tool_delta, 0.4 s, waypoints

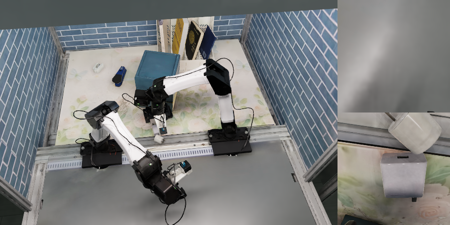R -54 1062 774, -5 99 13, -97 -1 -26, 79. L 40 1028 413, 56 81 15, 52 -21 -83, 60. Camera 1150, 0 79 61, 100 0 0

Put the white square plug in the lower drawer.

R510497504501506499501 L500500500500500500499
